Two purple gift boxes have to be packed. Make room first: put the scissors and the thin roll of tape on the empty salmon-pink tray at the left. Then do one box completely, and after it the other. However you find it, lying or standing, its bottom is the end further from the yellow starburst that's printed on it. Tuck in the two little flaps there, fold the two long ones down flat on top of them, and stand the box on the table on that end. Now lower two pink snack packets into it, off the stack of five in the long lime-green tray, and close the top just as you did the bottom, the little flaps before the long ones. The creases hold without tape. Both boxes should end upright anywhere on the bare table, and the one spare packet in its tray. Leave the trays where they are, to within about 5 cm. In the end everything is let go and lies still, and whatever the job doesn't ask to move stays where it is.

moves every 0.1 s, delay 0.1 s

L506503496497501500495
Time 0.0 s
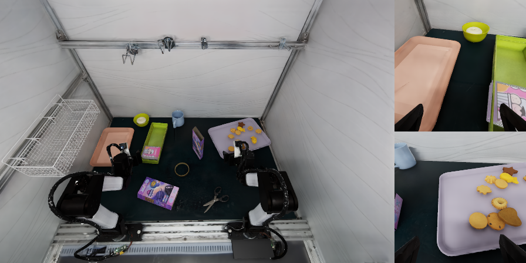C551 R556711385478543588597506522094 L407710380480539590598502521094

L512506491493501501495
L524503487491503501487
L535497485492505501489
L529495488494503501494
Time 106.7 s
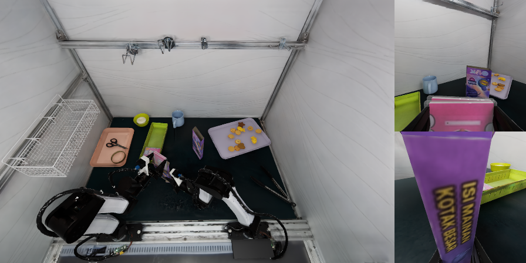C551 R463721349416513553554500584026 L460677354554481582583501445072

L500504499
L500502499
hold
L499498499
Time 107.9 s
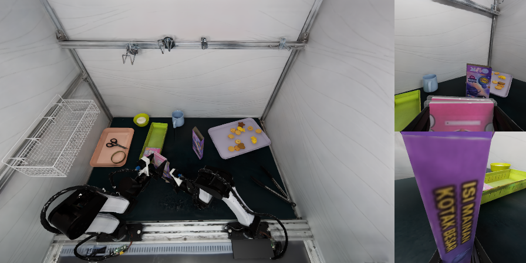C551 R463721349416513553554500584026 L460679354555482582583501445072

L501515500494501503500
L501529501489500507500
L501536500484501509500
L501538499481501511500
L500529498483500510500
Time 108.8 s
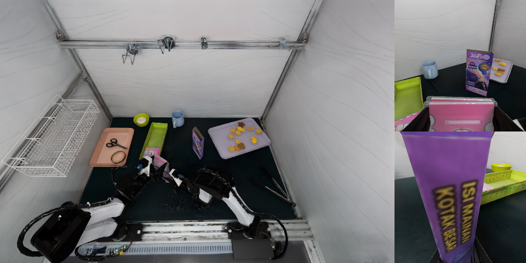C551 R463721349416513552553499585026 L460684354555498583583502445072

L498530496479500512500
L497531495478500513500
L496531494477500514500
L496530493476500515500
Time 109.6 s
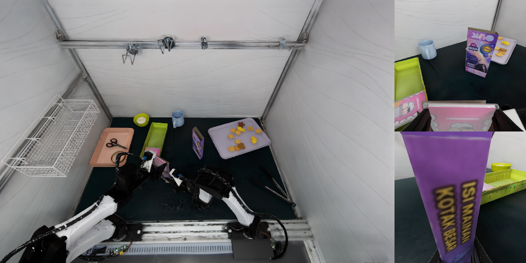C551 R463721349416513553553500585026 L460686354553529579583500444072

L490526486472499519500
L490526485471499520500
L489526483470499521500
L488525482470499521500
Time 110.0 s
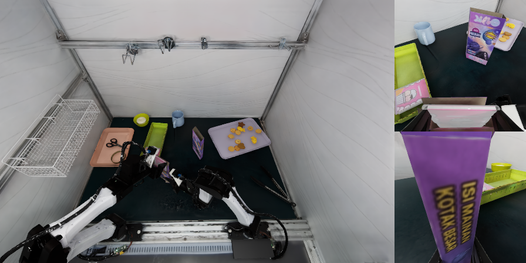C551 R463721349416513552553500585026 L460687354548549572583500444072

L487524480469500522500
L485523478468500522500
L484522476468500523500
L483522474468500523500
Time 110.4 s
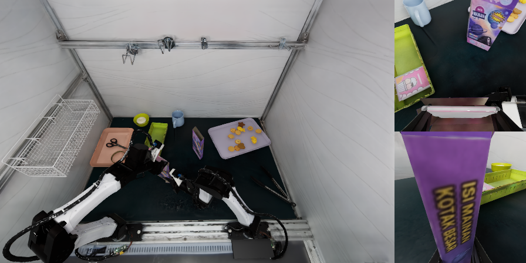C551 R463721349416513552553500585026 L461687355540570559583499445072

L482521472467500524500
L481520470467500524500
L480518468466500524500
L478518467466500524500
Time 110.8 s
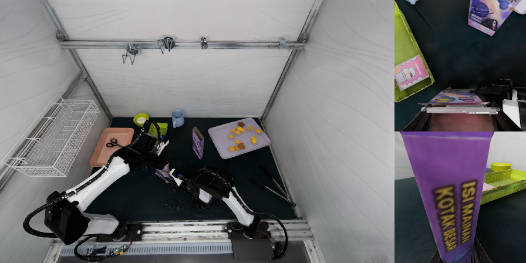C551 R463721349416513552553500585026 L462689357529585544583500445072

L478519466465500525500
L479520467467500524500
L479520468469500522500
L479520467473500519500
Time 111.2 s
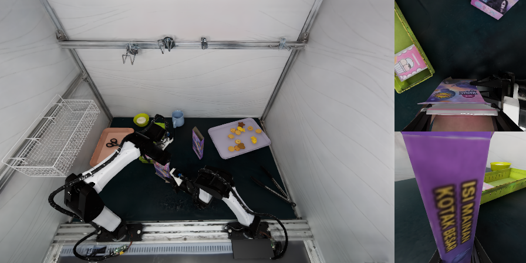C551 R463721349416513553554502584026 L463689359518595527583500445072

R499501499502499498500 L480520468477500516500
R499500499502499498500 L481520471480500514500
R499500499502499498500 L483520473481500514500
R499500499502499498500 L485520476482500513500
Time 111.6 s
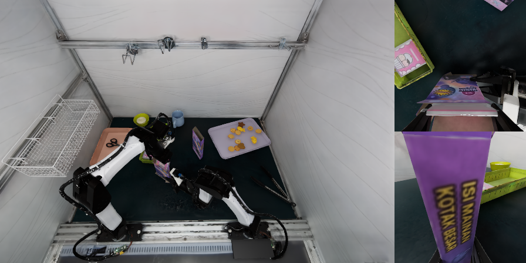C551 R463721349416513553554502584026 L463689359513597520583500445072

L484520476483500512500
L484520476485500511500
L485520476485500511500
L485520476485500511500
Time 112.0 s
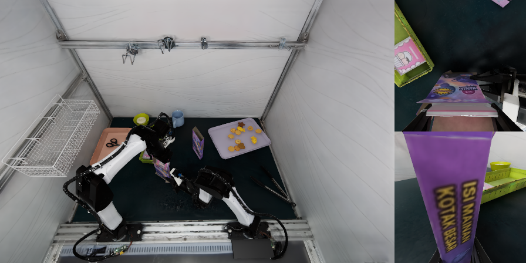C551 R463721349416513553554502584026 L463689358512598517583500445072

L485520476486500511500
L485520477486500511500
L486520477486500510500
L486520477486500510500
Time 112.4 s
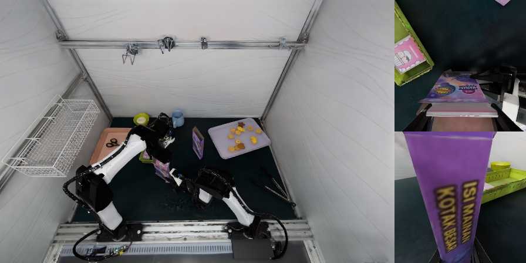C551 R463721349416514553554500584026 L462689358511598517583500445072

L486520478486500510500
L486520478486500510500
L486520478486500510500
L486520478486500510500
L486520478487500510500
L486520478487500510500
L487520478487500510500
L486520478487500510500
L500500500500500500500
hold
L499501498
L499501498
L501499503504500498508
L503497507509500495500
L502495506515500491500
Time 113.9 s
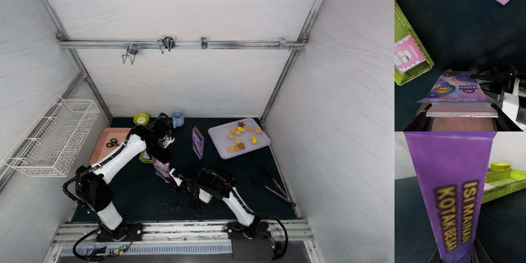C551 R463721349416514553553500585026 L462689358512598517583500445071

L502492505520500488500
L500491502522501487500
L498488498523501486500
L496491495519501489500
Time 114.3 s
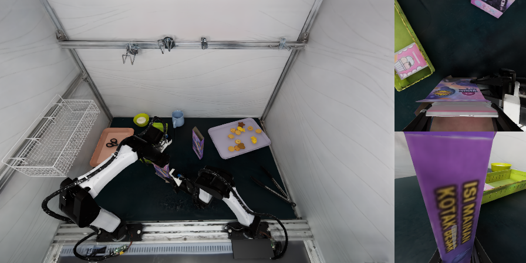C551 R463721349416514553553498585026 L461689356521592533583501444072

L494494492514501491500
L494499494508500495500
L494504494503500497500
L494509494499499500500
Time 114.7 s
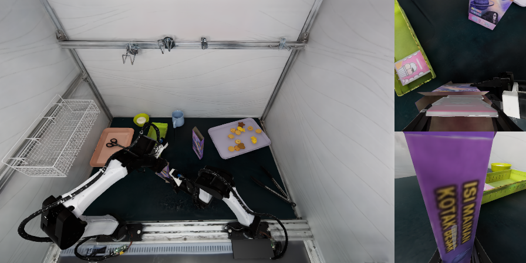C551 R463721349416514553553498585026 L460689353529584546583502444072

L494513493496499502500
L491518490492499505500
L489522486488499508500
L486524482482499512500
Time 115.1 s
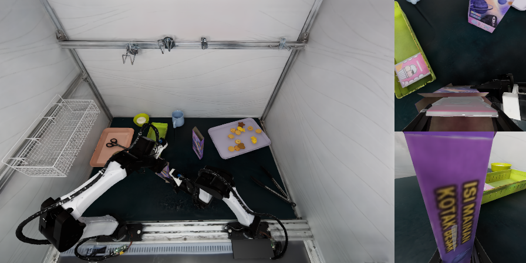C551 R463721349416514553553499585026 L460689354530583548583502444072

L484526478476499515500
L483527475471499519500
L481526472467499521500
L481525473468499522500
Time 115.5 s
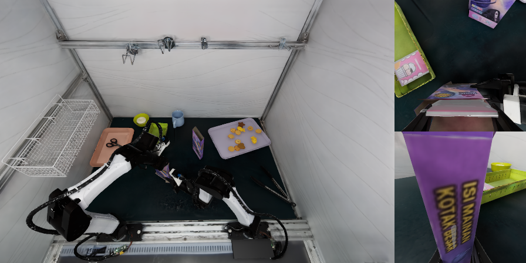C551 R463721349416514553553499585026 L461689356526588539582501443072

L481524473469498521500
L481523474474499518500
L481522475479499516500
L482521476482499514500
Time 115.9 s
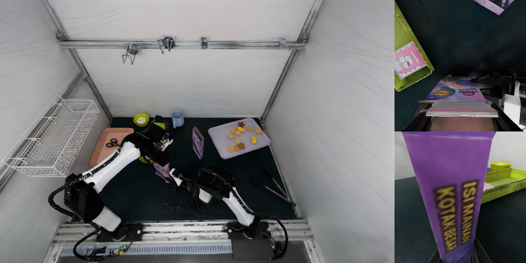C551 R463721349416514553554500584026 L462690357517595526583500444072

L483521477484499513500
L483521477484500512500
L483521477485500511500
L483520477486500511500
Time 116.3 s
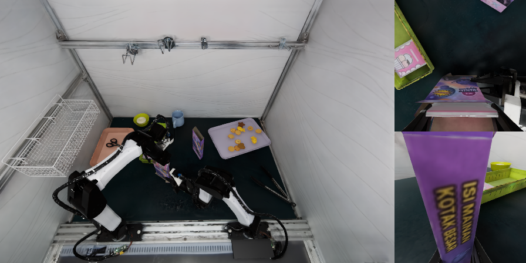C551 R463721349416514553554501584026 L462690358516596524583500445072

L483521477486500511500
L483521477486500511500
L483520477486500511500
L483520477486500511500
L483520477486500511500
L483520477486500511500
L483521477486500511500
L483520477486500511500
L483521477486500511500
L483520477486500511500
L500500500500500500500
hold
L499501498
L499501498
L500496501504500498500
L502491504509500495500
L500488501515501491500
L499485499520501488500
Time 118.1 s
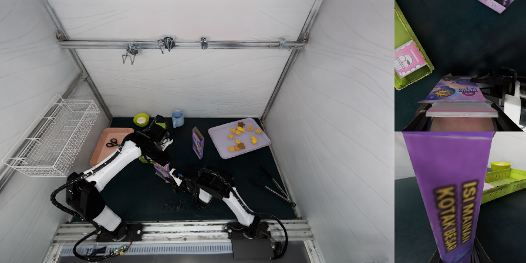C551 R463721349416514553553500585026 L462690357517595527583500445072

L496485495520501488500
L495486494517500489500
L496487495513500491500
L498488497510500493500
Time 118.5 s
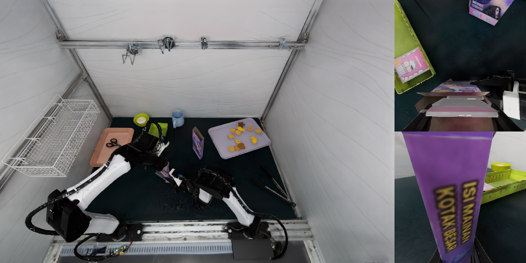C551 R463721349416514553553499585026 L460689354526587542583502444072

L498490497506500495500
L497492496504500496500
L496494494503500497500
L495495493502500497500
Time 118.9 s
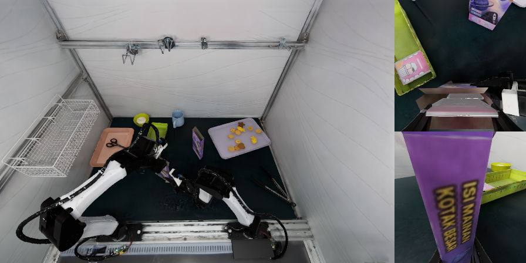C551 R463721349416514553553499585026 L459688353529584546583502444072

L493496491
L493496491
L494496492
L495497493
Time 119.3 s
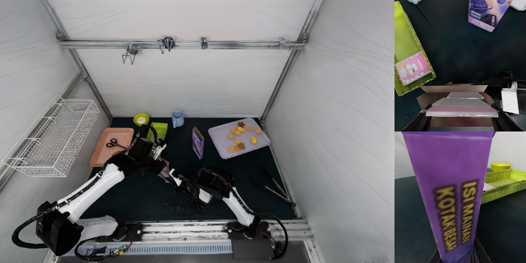C551 R463721349416514553553499585026 L459688352531582549583502444072

L495498493
L495498493
L495498493
L496498493
L497499494
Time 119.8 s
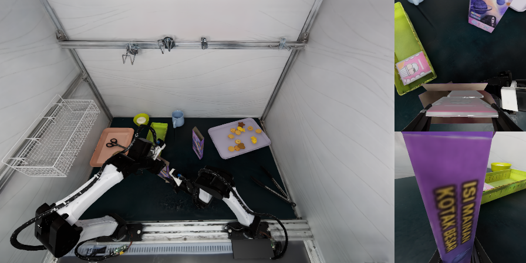C551 R463721349416514553553499585026 L458687352531581549583502444072

L498501495
L499502497
L499502497
L499502497
L499502497
L499502498
L500501498
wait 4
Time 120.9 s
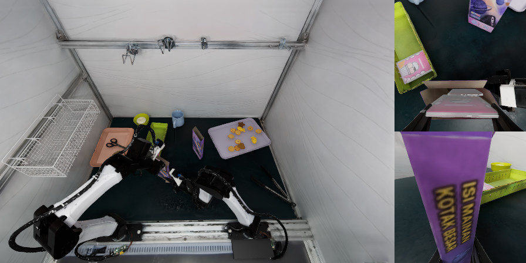C551 R463721349416514553553499585026 L458687351532581549583501444072

L503500504
L505499509501500500500
L506502511
L507505512
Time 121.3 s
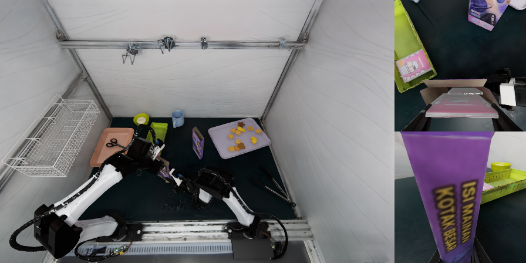C551 R463721349416514553553500585026 L458687351531582547583501444072

L505509510501500500500
L504512509501500500500
L501517505498500503500
L498522501494499505500
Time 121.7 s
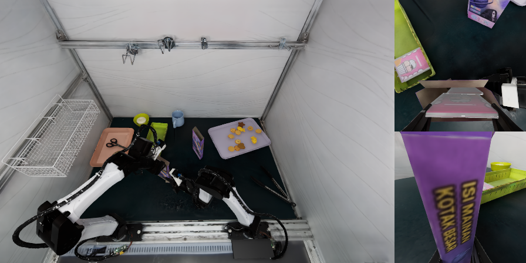C551 R463721349416514553553500585026 L458689351530584545583501444072

L498521501494499505500
L495524496488499510500
L491526490482499514500
L490526490483499513500
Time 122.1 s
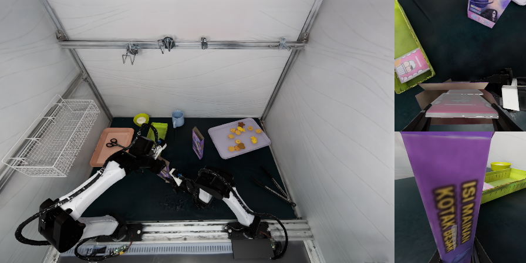C551 R463721349416514553553500584026 L459689352529585543582500443072

L487526486479498516500
L486527483475498519500
L487526486473498520500
L487526485473499521500
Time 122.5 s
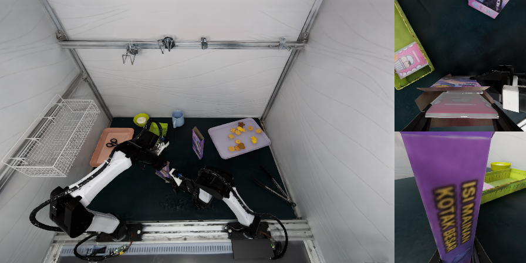C551 R463721349416514553553500585026 L459689354523592532582499443072

L487525485478499517500
L487524485483499515500
L488523486486499512500
L490523489488499511500
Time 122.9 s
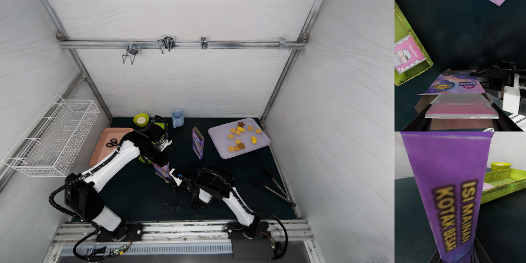C551 R463721349416514553553500585026 L460689355516596521582499443072

L490523489489499511500
L490523489490499510500
L490523489491499510500
L490523489491499509500
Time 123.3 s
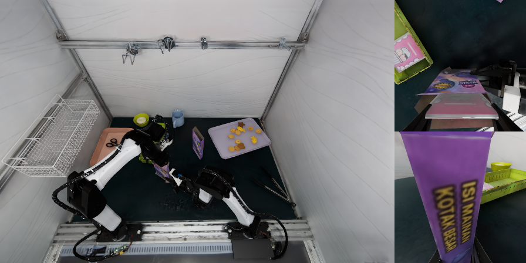C551 R463721349416514553553500585026 L460690355515597519582499443072

L490523489491499509500
L490523489491499509500
L490522489491499509500
L490522489491499509500
L490522489491499509500
L490522489492499509500
L490522489492499509500
L490522489492499509500
L490522489492499508500
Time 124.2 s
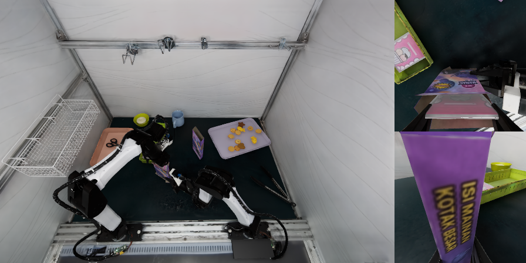C551 R463721349416514553553500585026 L460690355514597519582499443072

L489522489492499508500
L500500500500500500500
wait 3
L499497503503499500500
L499494505506498499500
L501490508510498497500
L503487511514498493500
L504486512519499490500
L505484513523499487500
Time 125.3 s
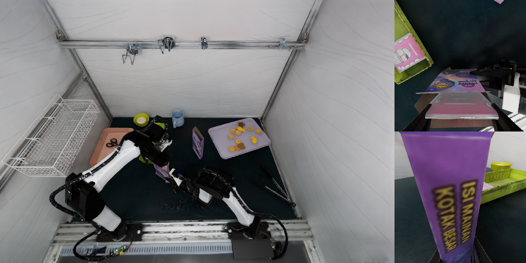C551 R463721349416514553553500585026 L460689354516596522582499443072

L504485513523499487500
L505486513522499487500
L504489512518499490500
L503491510514499493500
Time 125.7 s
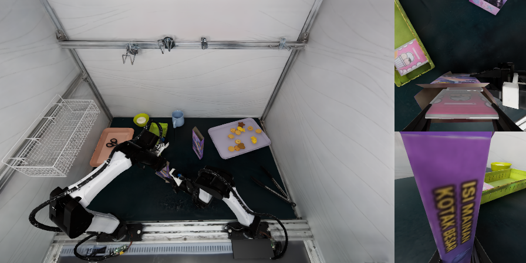C551 R463721349416514553553500585026 L459689352523591534582500443072

L504491512511499494500
L504491513509499495500
L505493515509499496500
L506495516509499495500
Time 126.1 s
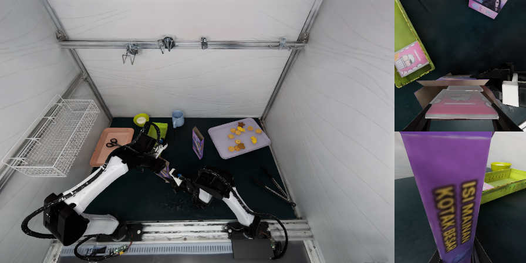C551 R463721349416514553553500585026 L458689351525589538582501443072

L506498516509499495500
L505500514508499496500
L504503514507499497500
L504506514506499497500
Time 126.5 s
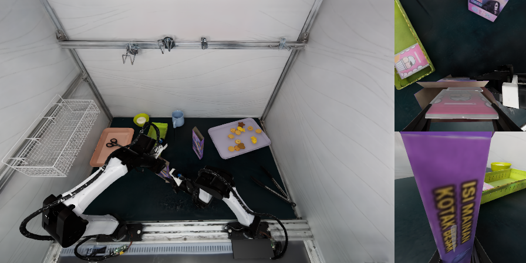C551 R463721349416514553553500585026 L458689351526588540582501443072

L504508514506499497500
L503511513505499498500
L502513511504499499500
L501516509
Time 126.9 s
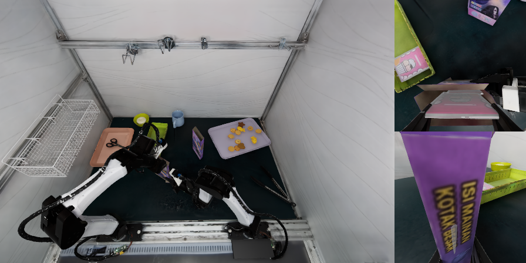C551 R463721349416514553553500585026 L459689352528586543582501443072

L500516507
L499516506
L499515505
L498515504
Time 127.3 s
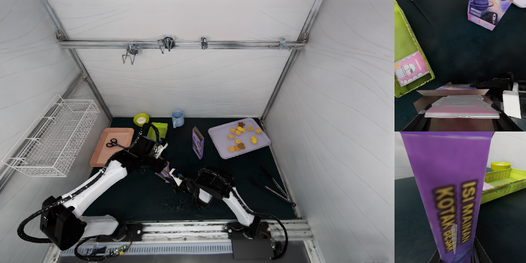C551 R463721349416514553553500585026 L460689354530584546582501443072

L498515503498499502500
L498515503498499502500
L497514503498499502500
L497514502498499502500
L497514502498499502500
L497514502498499502500
L497514503498499502500
L497514502498499502500
L497514502498499502500
L497514502498499502500
L497511502
L497507501499499502500
L497503501500499501500
L498498501501499500500
L499493503504499498500
L501488505507499496500
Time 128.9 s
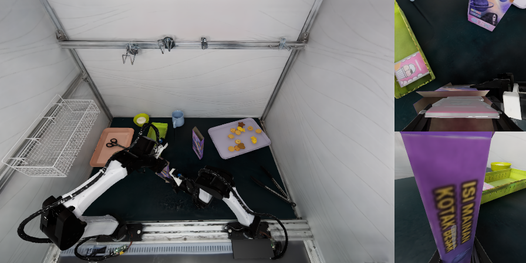C551 R463721349416514553553500585026 L460689354530584546582501443072

L503485508512499493500
L505483510517500490500
L505483510520500488500
L505483510521500487500
